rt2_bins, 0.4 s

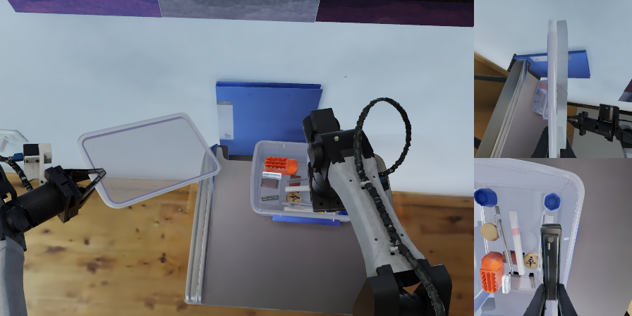R 333 -191 138, 3 -11 -99, -100 -3 -3, 14. L 336 250 254, 66 -63 -42, 19 -39 90, 9. Camera 52 -23 919, 43 2 -90, 1 -100 -2

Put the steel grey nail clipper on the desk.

0 86 135 124 134 128 135 255 128 128 128 128 128 128 255
